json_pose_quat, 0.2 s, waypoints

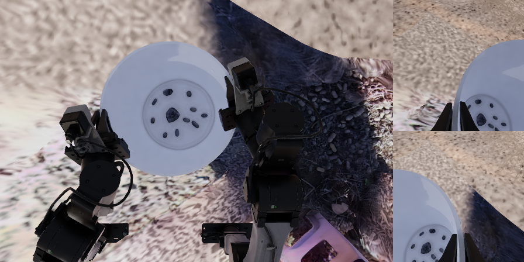R 491 -178 388, 77 31 -56, 36 -93 -2, 11. L 418 86 392, 83 12 -55, 17 -99 3, 11. Camera 428 -104 948, -7 -1 -100, 0 -100 1
{"right": {"position": [0.491, -0.178, 0.388], "rotation": [0.093, -0.869, -0.158, -0.459], "gripper": 0.011}, "left": {"position": [0.418, 0.086, 0.392], "rotation": [0.028, -0.875, -0.079, -0.476], "gripper": 0.011}}

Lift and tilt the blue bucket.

{"right": {"position": [0.489, -0.178, 0.378], "rotation": [0.097, -0.878, -0.151, -0.445], "gripper": 0.000}, "left": {"position": [0.416, 0.084, 0.378], "rotation": [0.036, -0.885, -0.071, -0.458], "gripper": 0.000}}
